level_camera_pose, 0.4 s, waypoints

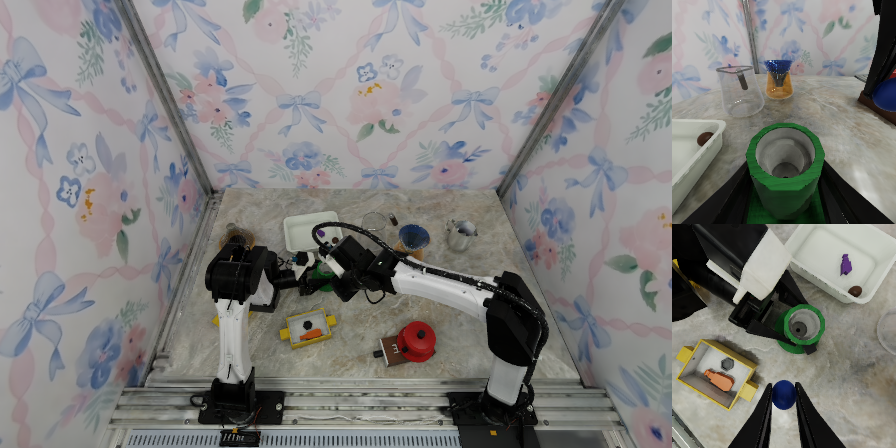R 13 765 404, -37 87 33, 69 2 72, 24. L -28 835 479, 96 9 25, 25 0 -97, 58. Camera 879, 1 78 63, 100 -1 0
R503691351463587533569502572024 L493709370596509525525500403058

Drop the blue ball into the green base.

R497688365441578523537500593000 L493709370596509525525500403017
